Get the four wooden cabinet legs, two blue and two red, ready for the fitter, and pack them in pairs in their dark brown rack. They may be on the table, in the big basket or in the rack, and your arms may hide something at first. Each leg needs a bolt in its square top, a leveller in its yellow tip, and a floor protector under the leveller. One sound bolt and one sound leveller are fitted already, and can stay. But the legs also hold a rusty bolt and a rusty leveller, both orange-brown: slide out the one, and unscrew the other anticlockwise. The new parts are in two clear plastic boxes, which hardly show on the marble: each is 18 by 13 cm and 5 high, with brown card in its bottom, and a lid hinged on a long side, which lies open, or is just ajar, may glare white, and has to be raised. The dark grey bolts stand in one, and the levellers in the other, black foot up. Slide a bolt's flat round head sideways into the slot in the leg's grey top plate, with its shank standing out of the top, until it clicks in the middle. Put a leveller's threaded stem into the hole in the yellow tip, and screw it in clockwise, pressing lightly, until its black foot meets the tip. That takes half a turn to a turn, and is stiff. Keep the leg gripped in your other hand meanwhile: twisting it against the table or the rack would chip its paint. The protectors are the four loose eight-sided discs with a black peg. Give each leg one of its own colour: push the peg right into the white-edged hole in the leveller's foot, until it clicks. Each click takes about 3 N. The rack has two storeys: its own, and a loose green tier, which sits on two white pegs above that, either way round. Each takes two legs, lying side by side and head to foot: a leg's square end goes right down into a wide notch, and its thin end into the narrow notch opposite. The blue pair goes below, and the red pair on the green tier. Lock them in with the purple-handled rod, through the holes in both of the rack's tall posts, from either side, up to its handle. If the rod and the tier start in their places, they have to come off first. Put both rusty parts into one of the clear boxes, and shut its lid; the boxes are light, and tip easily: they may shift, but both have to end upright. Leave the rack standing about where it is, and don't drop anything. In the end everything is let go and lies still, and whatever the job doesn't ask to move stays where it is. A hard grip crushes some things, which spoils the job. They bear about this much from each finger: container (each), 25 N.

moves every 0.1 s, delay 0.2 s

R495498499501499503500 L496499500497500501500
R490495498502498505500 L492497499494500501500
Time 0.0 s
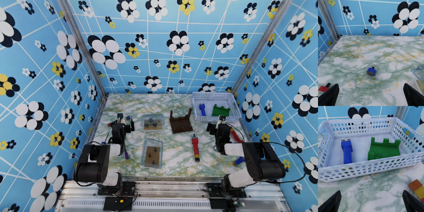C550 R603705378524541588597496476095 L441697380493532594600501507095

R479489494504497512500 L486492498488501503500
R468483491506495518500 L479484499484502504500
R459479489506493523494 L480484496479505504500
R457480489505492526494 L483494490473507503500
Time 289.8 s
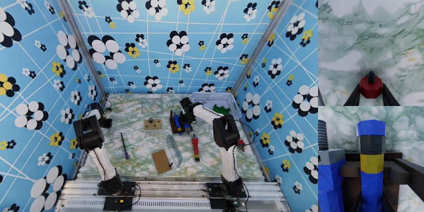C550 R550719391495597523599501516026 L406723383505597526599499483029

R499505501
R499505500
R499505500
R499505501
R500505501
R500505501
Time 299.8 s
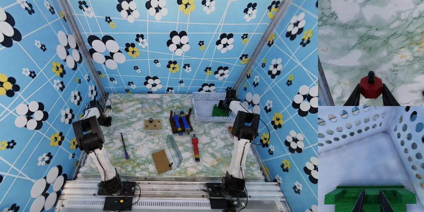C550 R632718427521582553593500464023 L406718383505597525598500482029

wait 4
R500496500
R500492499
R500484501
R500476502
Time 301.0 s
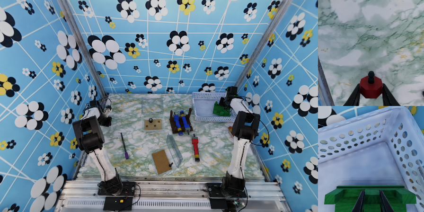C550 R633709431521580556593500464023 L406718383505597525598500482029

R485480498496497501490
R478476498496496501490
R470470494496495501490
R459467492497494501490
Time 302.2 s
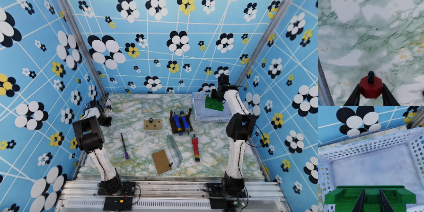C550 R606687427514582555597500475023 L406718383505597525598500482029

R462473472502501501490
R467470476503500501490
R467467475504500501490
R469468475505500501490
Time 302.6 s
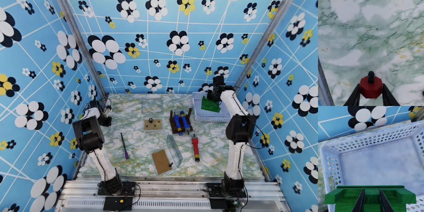C550 R596686421513584553597500476023 L406718383505597525598500482029

R464472470504500500490
R471474475504500500490
R467474477505500501490
R468476475505500501490
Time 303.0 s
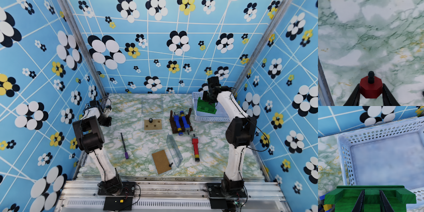C550 R586683415512584554598500479023 L406718383505597525598500482029

R465478471505500501490
R472478476505500501490
R470478477506499501490
R471481476506500501490
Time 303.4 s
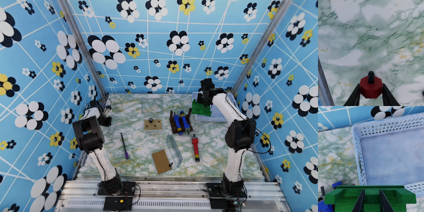C550 R573681409509584554599500483023 L406718383505597525598500482029

R467485471506499501490
R474483476506500502490
R473485477506499502490
R473488478506498502490
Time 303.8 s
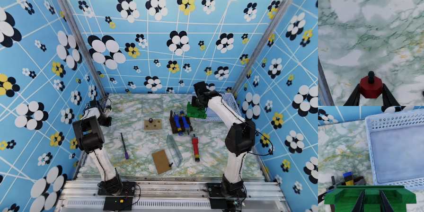C550 R564683403507583555599500487023 L406718383505597525598500482029

R473492476506498501490
R470498475505496502490
R469502476506494502490
R478499481506496502490
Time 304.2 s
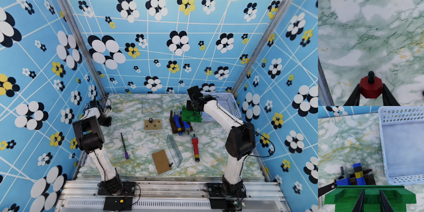C550 R555686397504583555600500492023 L406718383505597525598500482029

R482503485506497502490
R485503489507498503490
R489502491507499503490
R492501493506500503490
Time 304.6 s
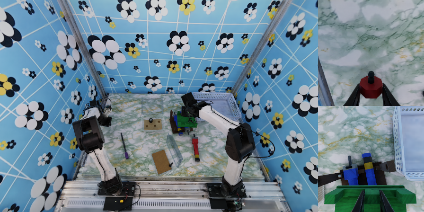C550 R549693392501583555600500498023 L406718383505597525598500482029

R493497497506500503490
R494497498506501502490
R495498496505500502490
R496500496503500501490
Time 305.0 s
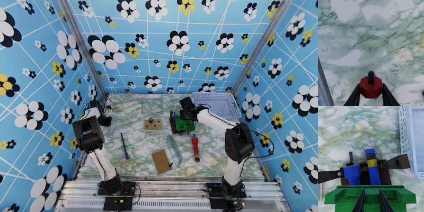C550 R547698391499583556600501499023 L406718383505597525598500482029

R498501497
R498501498501501500490
R498504498
R499507497
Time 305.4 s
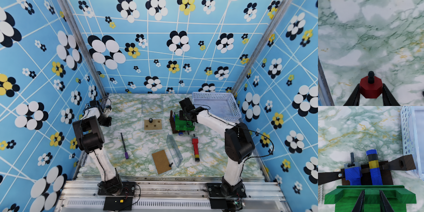C550 R546698392498582558600502500023 L406718383505597525598500482029

R499507498499501499490
R499503498
R499501497
R499497497
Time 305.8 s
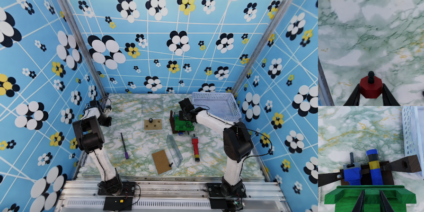C550 R546701392499582557600501500023 L406718383505597525598500482029

R499495497
R499495497
R499495497
R499495497
R499495497
R500495498
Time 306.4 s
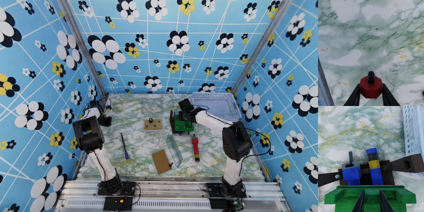C550 R546702392500583556600501499023 L406718383505597525598500482029

R501496498
R502496499
R502496499
R501496499
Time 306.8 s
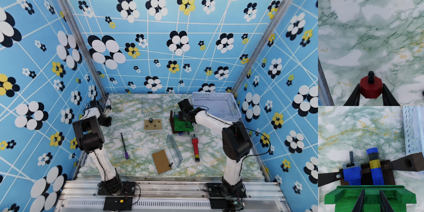C550 R546702392500582557600501499023 L406718383505597525598500482029

R501497498
R501498499
hold
R501502499
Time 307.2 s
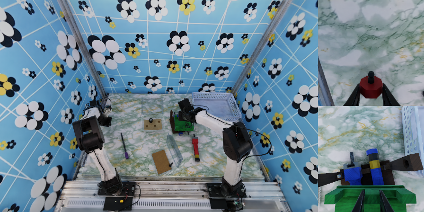C550 R546700392500582557600501499023 L406718383505597525598500482029

R501503499
R500502499
hold
hold
hold
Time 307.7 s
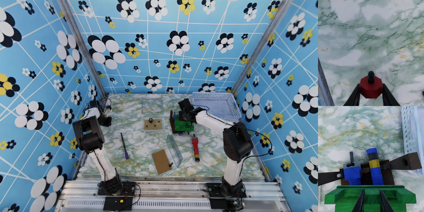C550 R546701391500582557600501499023 L406718383505597525598500482029

R499501501
R499501502
R498501504
R496501506
R495501509
R493500511
R492502512499499499490
R492506511
R492510509
R492510507
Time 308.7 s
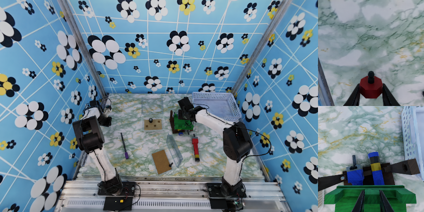C550 R545698394499581558600502499023 L406718383505597525598500482029

R491509506
R490508506
R491507506
R493508506
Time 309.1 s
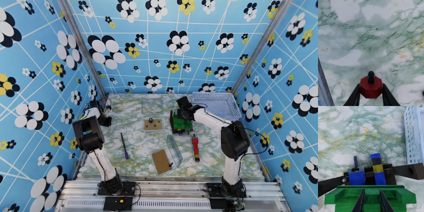C550 R543699394500582557600501500023 L406718383505597525598500482029

R495508505
R497508505
R496508505
R496508505
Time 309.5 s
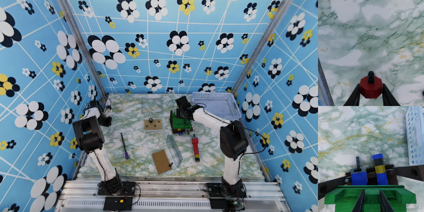C550 R542699395500582557600501500023 L406718383505597525598500482029

R496508505
R497507503
R497504502
R497501501
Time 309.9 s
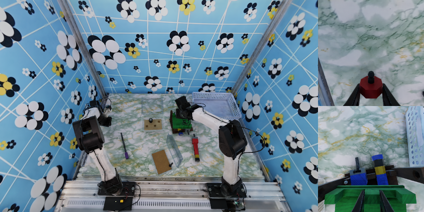C550 R542701396501583556600499499023 L406718383505597525598500482029

R497499501
R497499501
R497499501
R497499501
R497499501
R498499501
R498499501
R498499501
R498499501
R498499501
R498499501
R498499501
R498499501
R498499501
R498499501
R498499501
R498499501
R498499502
R498499502501498501490
R498499504501496501490
R498499506502494501490
R498499507501492501490
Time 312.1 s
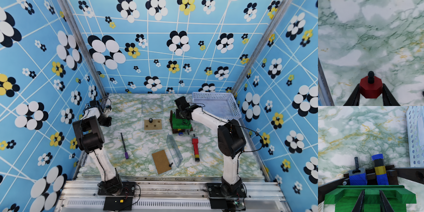C550 R542701396501583556600499499023 L406718383505597525598500482029

R499500508501491501490
R499501508500491501490
R500502509500491501490
R501502508500491501490
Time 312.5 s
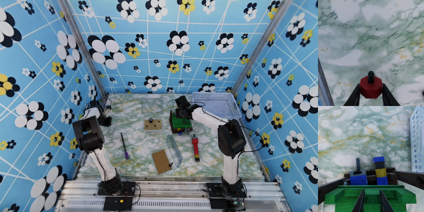C550 R541701398497582557600499507023 L406718383505597525598500482029

R501502508500491500490
R502502506499492500490
R504502505499494500490
R505502502499496500490
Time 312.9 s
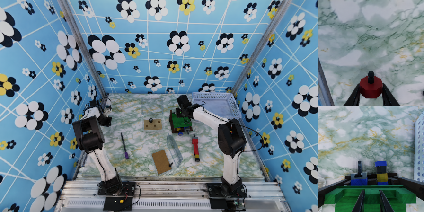C550 R541701400493582557599500513023 L406718383505597525598500482029

R505502501499497499490
R506502500
R506502500
R506503500
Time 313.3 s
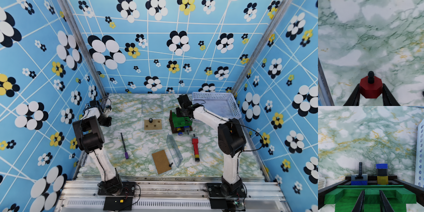C550 R540701400491582557599500516023 L406718383505597525598500482029

R506503500
R505503499
R505503498
R504503498
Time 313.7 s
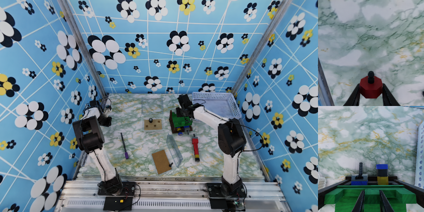C550 R540701401490582557598500517023 L406718383505597525598500482029

R503503497
R503503497
R503503497
R503503497
R503503497
R503503497
R503503497
R503503497
R503503497
R503503497
R502502498
R502500499
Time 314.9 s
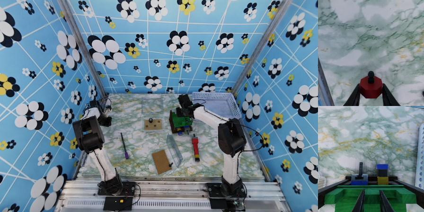C550 R541701400489582556598500518023 L406718383505597525598500482029

hold
R501498501
R501498501
R501498501
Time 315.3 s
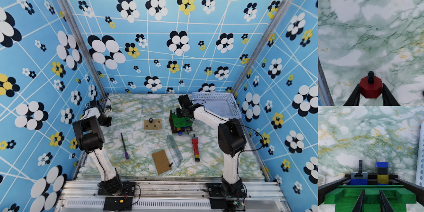C550 R541702400490583555598500518023 L406718383505597525598500482029

R501498501
R501498501
R501498502
R502498503
R502498503500502500490
R502498504
R501497504
R500497504
R500496505
R499496505
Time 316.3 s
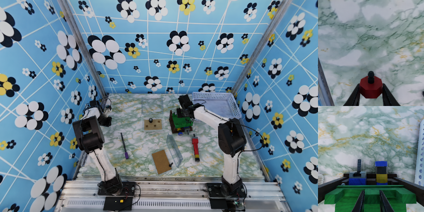C550 R542702399490583554598500518023 L406718383505597525598500482029

R499496505
R499497505
R500500503
R501502501
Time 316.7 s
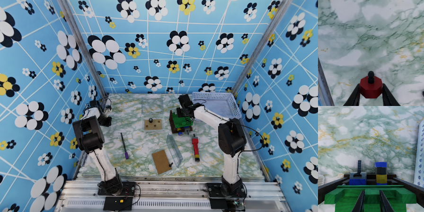C550 R541701400490583556598500518023 L406718383505597525598500482029

R501504500
R500503500
hold
hold
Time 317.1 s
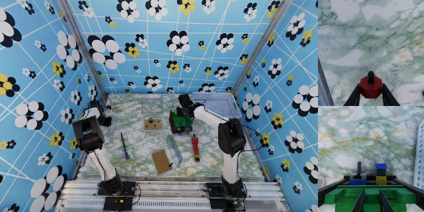C550 R541701401491583555599500517023 L406718383505597525598500482029

hold
hold
hold
R499500500
hold
R498500500
R498499500
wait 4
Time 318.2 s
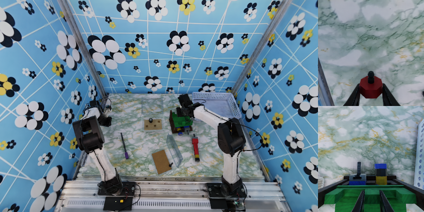C550 R541701401491583555599500516023 L406718383505597525598500482029

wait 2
R500501499
R500502500
R500503500
R500505499499500500490
R500507499
R501509500498500499490
R500509500
R500508501
R500506501
R500504501
R499504501
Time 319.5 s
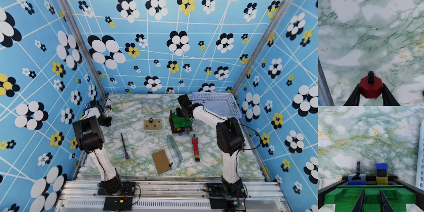C550 R541704401491584554599499516023 L406718383505597525598500482029

R499504501
R499504500
R500503500
R500503500
R500503500
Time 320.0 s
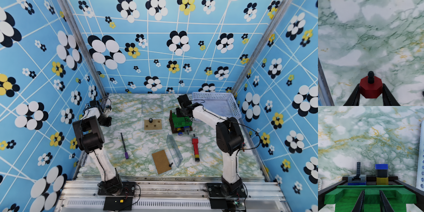C550 R541704401491584554599500517023 L406718383505597525598500482029

R500503500
R500503500
R500503500
R500503500
R500503500
R500503500
R500503500
R500503500
R500503500
R500503500
R500503500
R500502499
R500502499
R500502499
R499502498
R499502498
R499502498
R501502498
R501503498
R501503498
R501503498
R501502498
R502501498
R501499498
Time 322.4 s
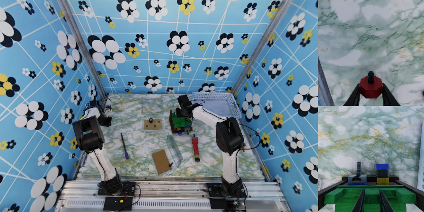C550 R541705401491584554599500517023 L406718383505597525598500482029

R501499498
R501499498
R502499498
R502499498500501500517
R501499498500500500517
R501499498500500500515
R501497497
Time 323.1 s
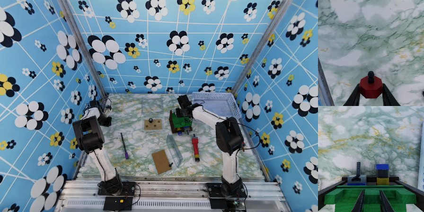C550 R541706402491583555599500516038 L406718383505597525598500482029

R501495497
R501495497
R501490498
R501485497
R501472497499501500500
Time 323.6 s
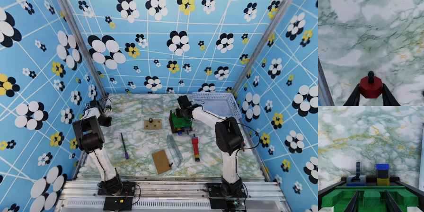C550 R541706401491584554599500516039 L406718383505597525598500482029

R501458497
R505449488498504501500
R509448477496506502500
R515458463494508502500
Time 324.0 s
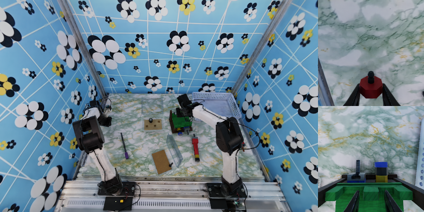C550 R541701401493585552599499516039 L406718383505597525598500482029

R516467456494508502500
R515478455494507502500
R515492451493506501500
R515500452493506500500
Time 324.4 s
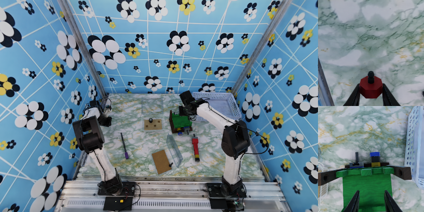C550 R546692391495588548600501509039 L406718383505597525598499482029

R515501452494506500500
R514500455496505501505
R514500456497505501505
R514501458497505501500
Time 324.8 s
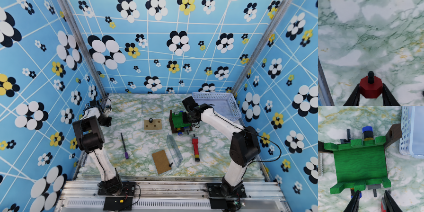C550 R551695376498591540600500504041 L406718383505597525598499482029

R513504459498504501500
R513507459498504501500
R513508460498503501500
R512508463499503501500
